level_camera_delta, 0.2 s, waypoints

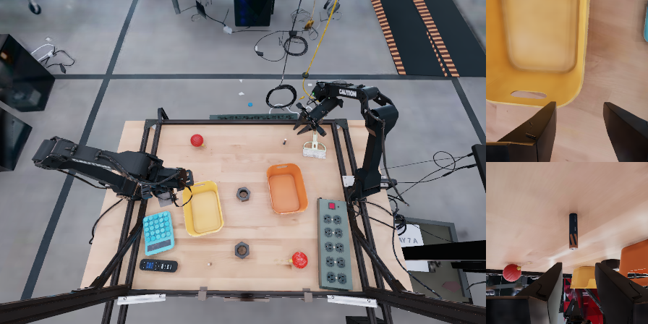R 234 845 530, -69 61 -39, 48 -1 -87, 25. L -255 786 241, 16 99 4, -96 16 -23, 34. Camera 924, -1 91 41, 100 1 0

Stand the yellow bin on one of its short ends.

R488510496501500500499 L503504485500500500499
